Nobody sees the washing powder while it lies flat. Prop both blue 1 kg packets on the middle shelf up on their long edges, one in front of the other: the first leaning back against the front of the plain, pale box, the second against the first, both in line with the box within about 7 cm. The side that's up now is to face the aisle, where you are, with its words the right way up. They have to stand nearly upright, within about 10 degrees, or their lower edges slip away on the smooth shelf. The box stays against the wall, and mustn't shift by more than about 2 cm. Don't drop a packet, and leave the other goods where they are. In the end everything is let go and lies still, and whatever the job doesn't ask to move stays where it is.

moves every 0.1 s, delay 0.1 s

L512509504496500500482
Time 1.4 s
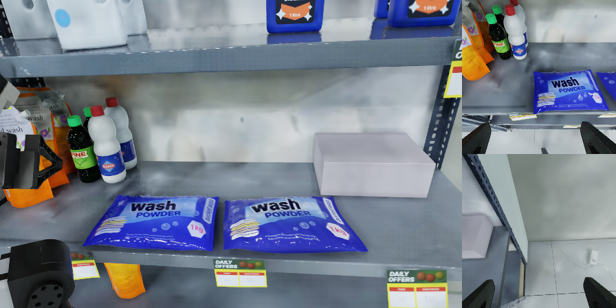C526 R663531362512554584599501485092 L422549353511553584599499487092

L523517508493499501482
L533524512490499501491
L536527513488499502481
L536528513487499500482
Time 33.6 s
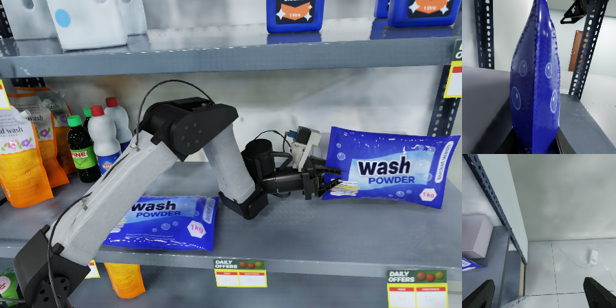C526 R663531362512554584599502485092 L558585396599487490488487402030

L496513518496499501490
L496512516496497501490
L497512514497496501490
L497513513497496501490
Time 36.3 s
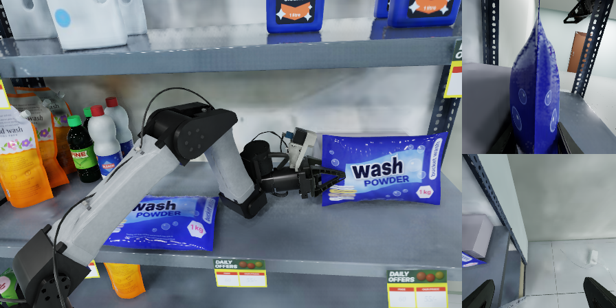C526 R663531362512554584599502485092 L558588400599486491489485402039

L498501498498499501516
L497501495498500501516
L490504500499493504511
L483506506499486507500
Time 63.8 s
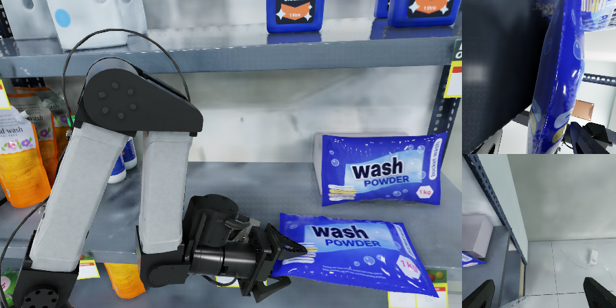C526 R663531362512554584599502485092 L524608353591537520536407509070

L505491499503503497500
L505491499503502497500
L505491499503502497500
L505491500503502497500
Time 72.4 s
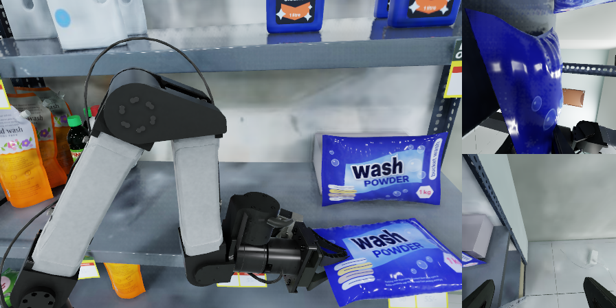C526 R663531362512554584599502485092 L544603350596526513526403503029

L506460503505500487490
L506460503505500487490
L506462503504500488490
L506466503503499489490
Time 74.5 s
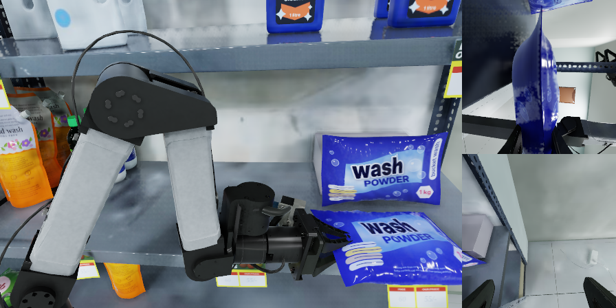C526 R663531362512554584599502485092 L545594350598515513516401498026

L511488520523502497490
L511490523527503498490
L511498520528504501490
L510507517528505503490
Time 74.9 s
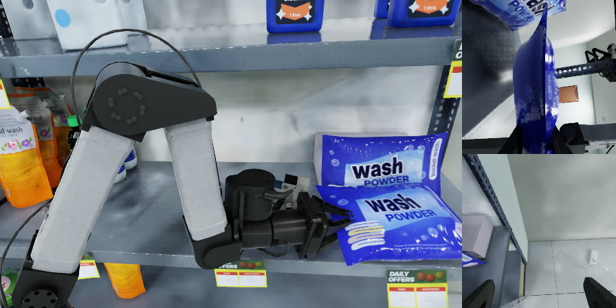C526 R663531362512554584599502485092 L549586360598505517510404474026

L511515515528506504490
L511521514528507506490
L511524514527507507490
L510525514527506507490
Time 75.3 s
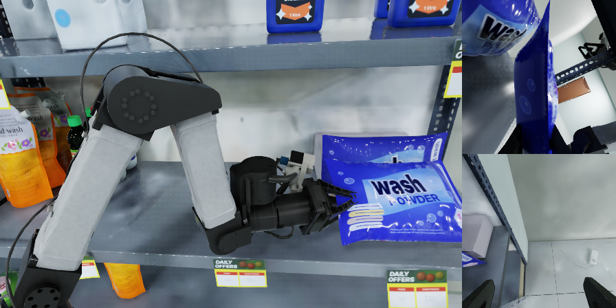C526 R663531362512554584599502485092 L552583367599500515508413450026

L512525512526507506490
L512527512526507506490
L509532514526505508490
L506538516525503509490
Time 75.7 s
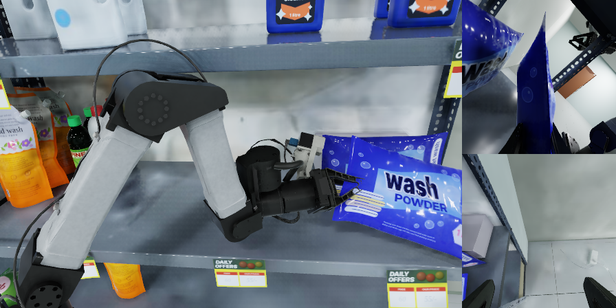C526 R663531362512554584599502485092 L557577372599492508500431427025

L504543518525501510490
L502546520524499511490
L500549517517498512490
L498552516515497512490
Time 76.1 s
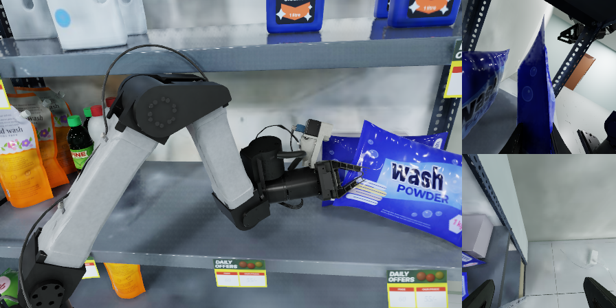C526 R663531362512554584599502485092 L559572376599486500494457410025

L498555515514498513490
L497557515513498513490
L495559515512498513490
L493561515511497514490
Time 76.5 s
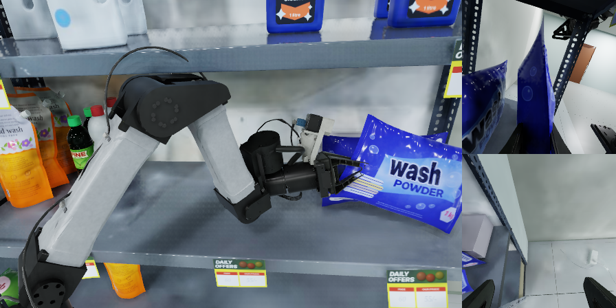C526 R663531362512554584599502485092 L559571378599484496492473404025

L491563515510497514490
L492563515507496514490
L493564513502496514490
L495564512498495514490
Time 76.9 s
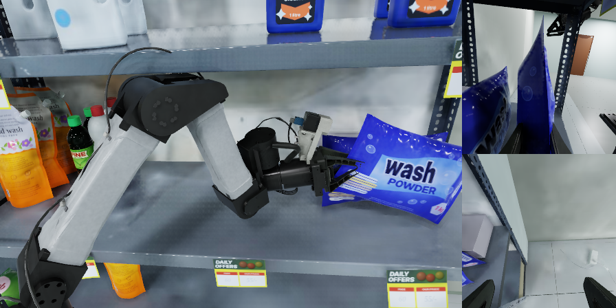C526 R663531362512554584599502485092 L558570379598485492490491401025

L496564510495495515490
L496563510493494514490
L496563511492494514490
L496563511491494514490
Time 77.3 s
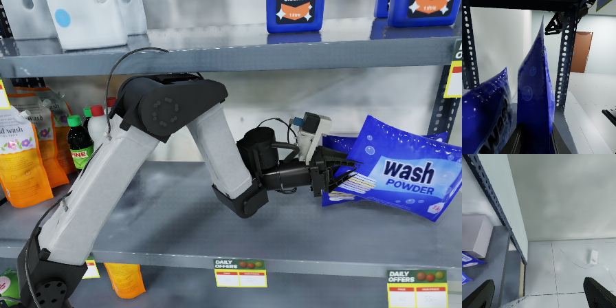C526 R663531362512554584599502485092 L558571379598485491490494401025

L496561511491494514490
L497557509491495513490
L497547505492496511490
L498531498494499507490
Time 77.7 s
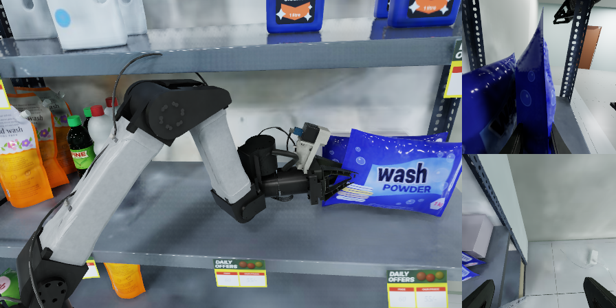C526 R663531362512554584599502485092 L557580383600492497496490401025

L499514493497502503490
L500502492499503501490
L501499492499503500490
L501498492499503500490
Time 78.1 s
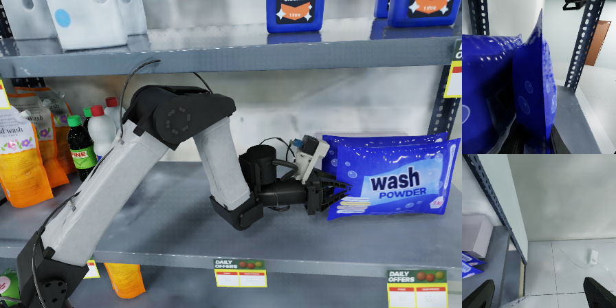C526 R663531362512554584599502485092 L557587384600497500499486401024

L501497493499503499490
L501497494500503499490
L501496495500503499490
L500496496
L500496497
L500496497
L501496497
L501496497
L501496497
L501496497
L501497497
L501497497
L500497498
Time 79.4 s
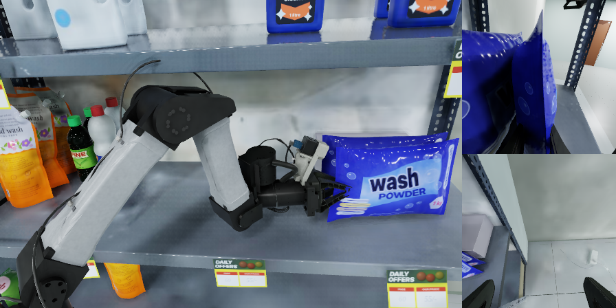C526 R663531362512554584599502485092 L556587384600498500499485401024

L500497498
L501497498
L501497499
L501497500
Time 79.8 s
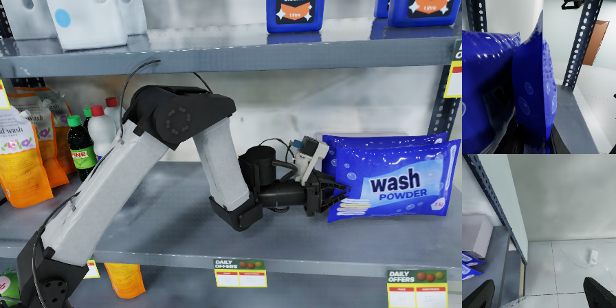C526 R663531362512554584599502485092 L556587383600497498498485401024

L500498501
L500498501
L501498501
L501498501
L500498501
L500498501
L500498501
L500498501
L499500506501502499490
L498501511501505497490
L499502509501505497490
L500503511501505497490
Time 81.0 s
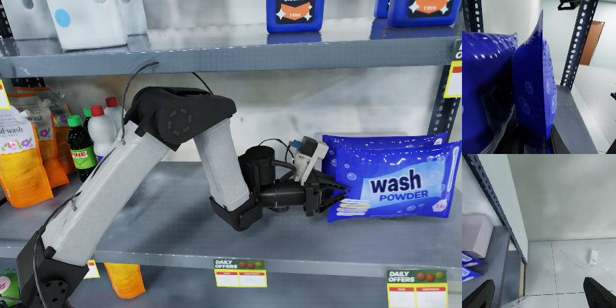C526 R663531362512554584599502485092 L556587383600496495494486401024

L500503511501504498490
L500503511501504498490
L500503510501503498490
L500504509501503498490
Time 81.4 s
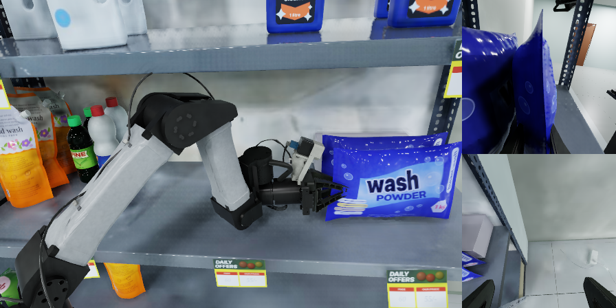C526 R663531362512554584599502485092 L556588385599494490489487401024

L500503508500502498514
L501502507500501499514
L501501506499500500511
L500514505496498504500
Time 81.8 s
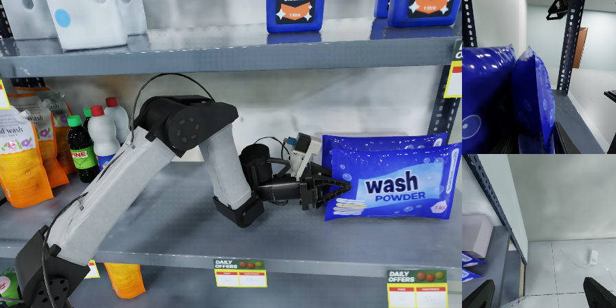C526 R663531362512554584599502485092 L556584386598487485484493402036

L498518505495497505500
L498518505495497505500
L498518502495496505509
L498517499495494505509
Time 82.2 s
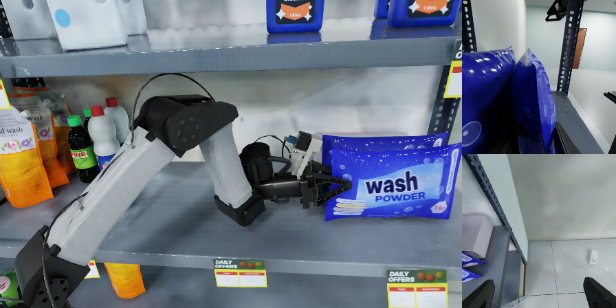C526 R663531362512554584599502485092 L556584386598488485484492402038

L498515498496495504505
L498511501497495503500
L499507501498496502500
L499507500498497502500
